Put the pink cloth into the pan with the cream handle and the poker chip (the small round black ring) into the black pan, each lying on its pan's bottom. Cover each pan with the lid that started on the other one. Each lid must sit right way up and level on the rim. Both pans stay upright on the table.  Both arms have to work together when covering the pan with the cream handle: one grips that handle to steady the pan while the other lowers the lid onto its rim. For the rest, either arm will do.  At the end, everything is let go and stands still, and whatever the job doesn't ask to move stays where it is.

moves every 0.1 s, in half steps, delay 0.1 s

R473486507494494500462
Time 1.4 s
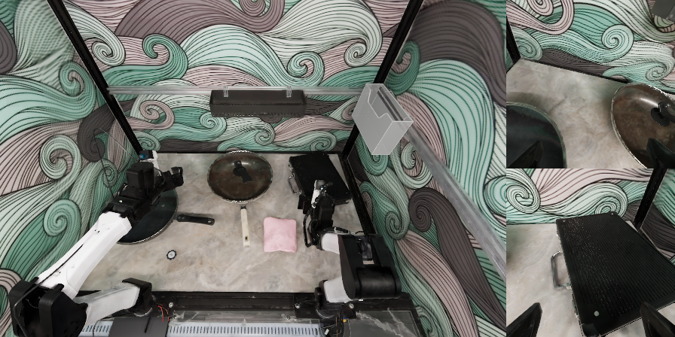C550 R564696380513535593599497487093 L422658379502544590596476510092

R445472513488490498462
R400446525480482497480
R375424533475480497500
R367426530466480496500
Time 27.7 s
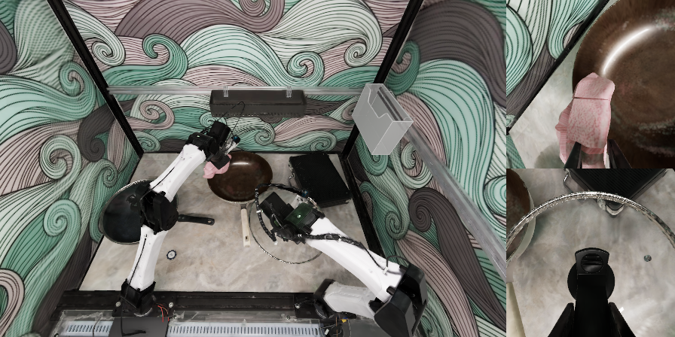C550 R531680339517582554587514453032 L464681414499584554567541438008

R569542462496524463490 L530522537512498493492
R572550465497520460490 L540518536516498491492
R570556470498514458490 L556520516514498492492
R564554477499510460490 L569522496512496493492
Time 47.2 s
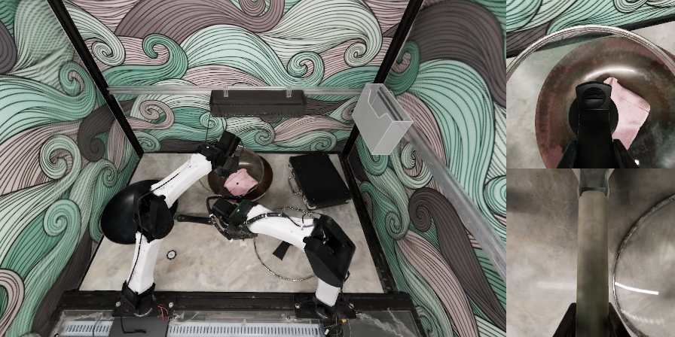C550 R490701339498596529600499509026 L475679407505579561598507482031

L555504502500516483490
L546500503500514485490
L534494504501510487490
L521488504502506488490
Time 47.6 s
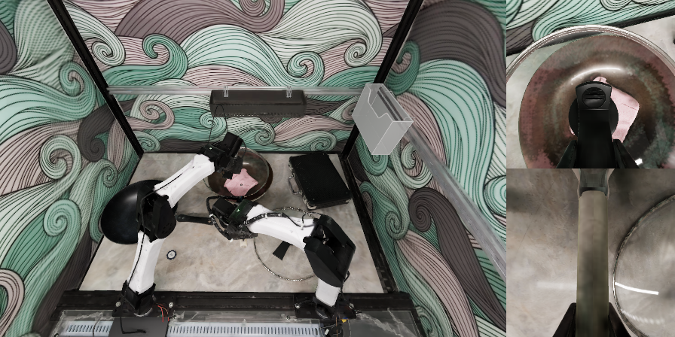C550 R490701339498596529600499509026 L481682406512580559597503476031

L509488505503502492490
L500490504
L496494501
L496496500
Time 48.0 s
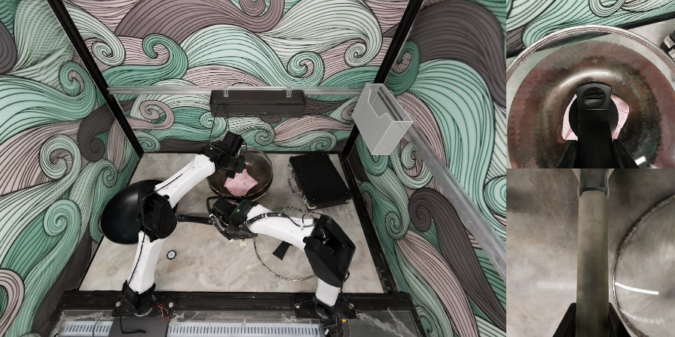C550 R490701339498596529600499509026 L483680407516579560597500474031

L497498497
L497498497
L497498497
L497498497
L497498497
L499498496
L497498497
L497498497
L497498497
L499498496
L500512494
L501524493
L501528493
L500510496
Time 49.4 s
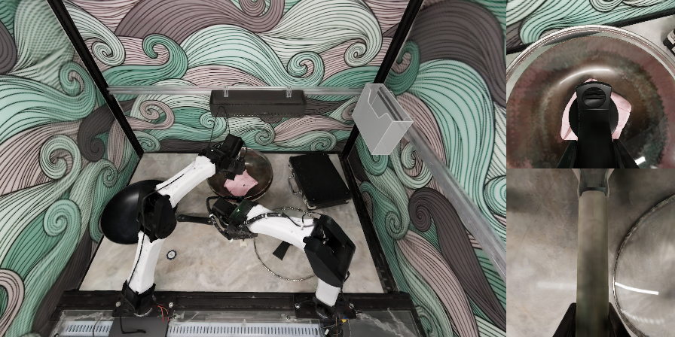C550 R490701339498596529600499509026 L482686406515581557597501474031

L503494501505498496490
L506488504506498493490
L504494499
L501500497
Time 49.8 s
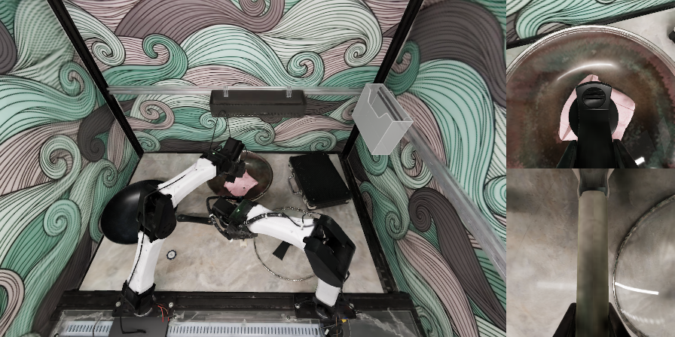C550 R490701339498596529600499509026 L482688406515580559597501474031

L500506496499498498490
L500512496
L500512496
L500512496
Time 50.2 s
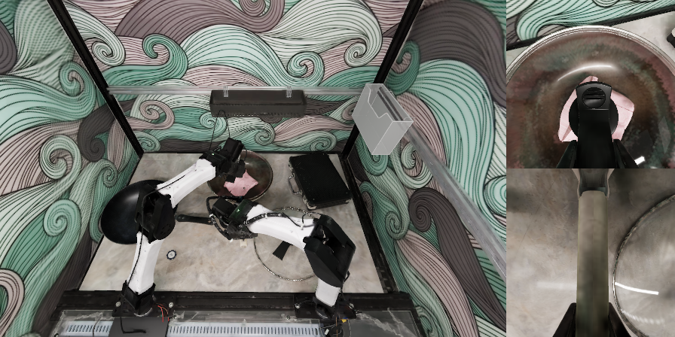C550 R490701339498596529600499509026 L482687407516579559597500474031

L500512496
L500512496
L500512496
L500512496
L500512496
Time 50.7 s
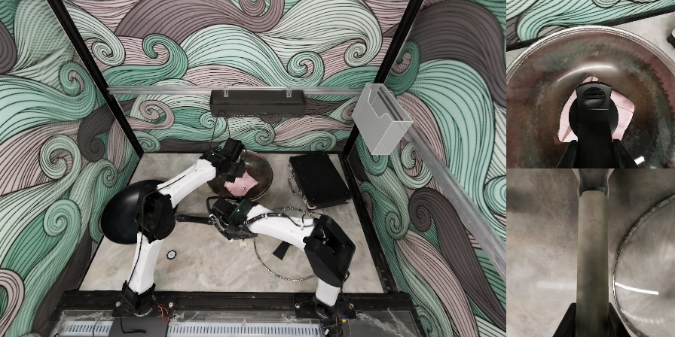C550 R490701339498596529600499509026 L482687407515579560597500475031

L500510496
L500510496
L500510496
L500510496
L498508494
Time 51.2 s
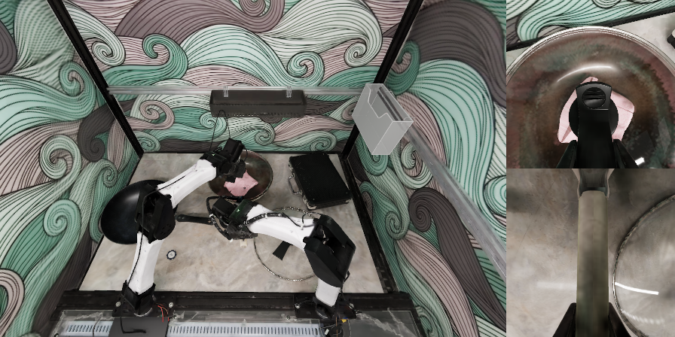C550 R490701339498596529600499509026 L482688407515579560597500475031

L498508494
L498508494
L498508494
L499508496
L499508496
L499508496496500500522
L499508496496500501522
L498508494496500501519
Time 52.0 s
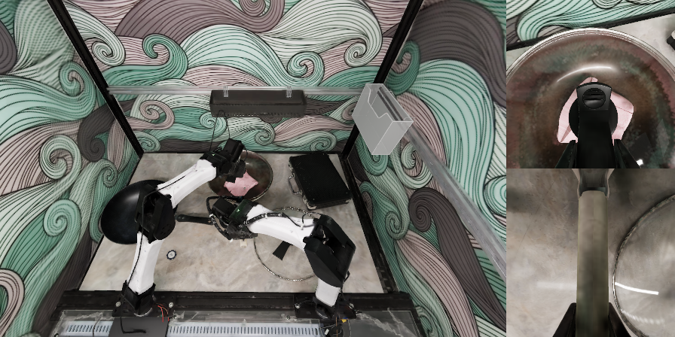C550 R490701339498596529600499509026 L484685408518576562597496477052

L491526488491504510500
L488542486489506515500
L488544486489506515500
L488514481489506515500
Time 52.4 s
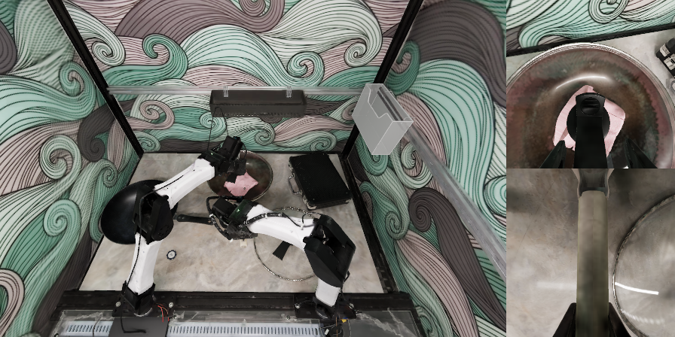C550 R491701339498596529600499509026 L484683407519575563597495477052

L487482479490504513500
L474438461489506511500
L461406445491510510500
L435404412484516513500
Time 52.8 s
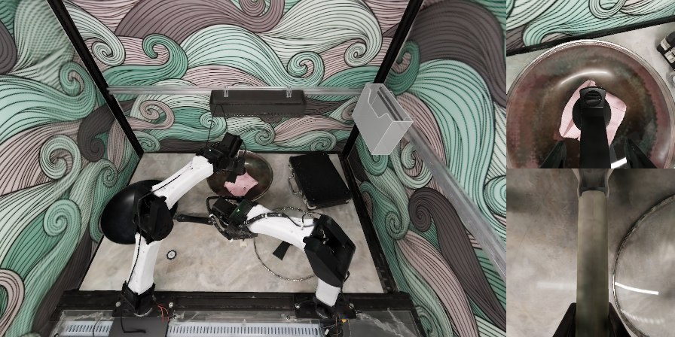C550 R491701339498596529600499509026 L481677404517579559597498474052

L417394391482520514500
L401406378481524512500
L391428374480524515500
L389484368474526517500
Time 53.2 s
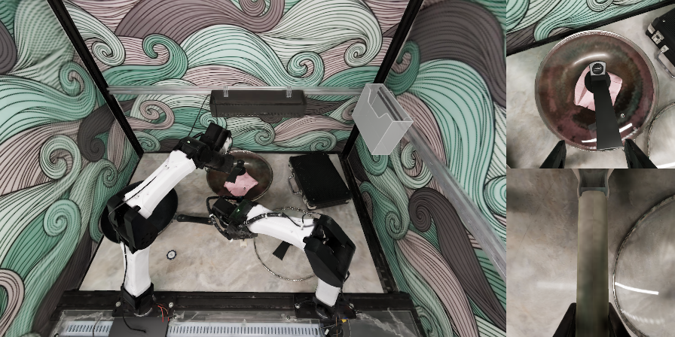C550 R491701339498596529600499509026 L468659387519582554594501466052

L394532366471528518500
L403578371469530519500
L411594381473530517500
L419596390477530513500
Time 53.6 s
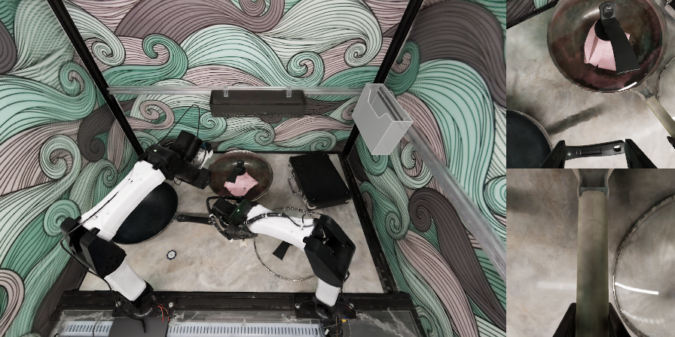C550 R491701339498596529600499509026 L451666366516591539589503455052

L422590398482528509500
L424586403488528507500
L425584405488528507500
L425586405488530507500
